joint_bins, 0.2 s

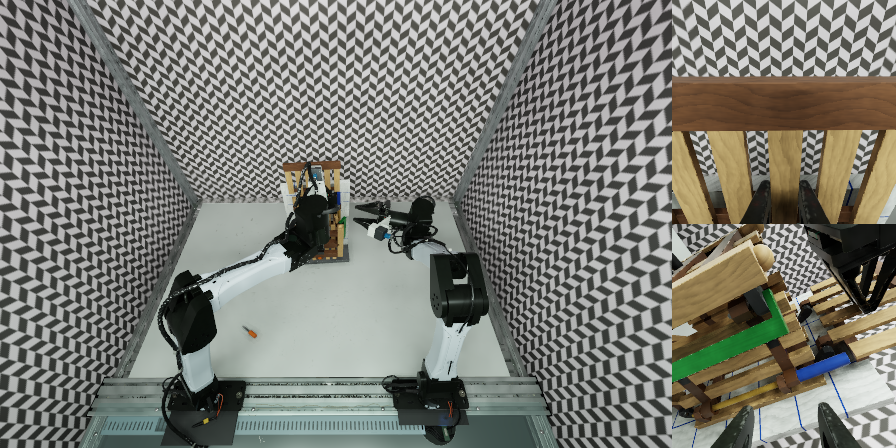R joints 3 111 68 57 -75 -55, 439 -121 262, 22 98 5, 37 -13 92, 38. L joints -47 109 94 16 -50 1, 465 -4 362, 100 4 -2, 4 -100 1, 16. Camera -113 -59 887, 63 1 -77, 0 -100 -1

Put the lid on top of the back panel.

128 128 128 128 128 128 106 130 130 146 90 128 113 0
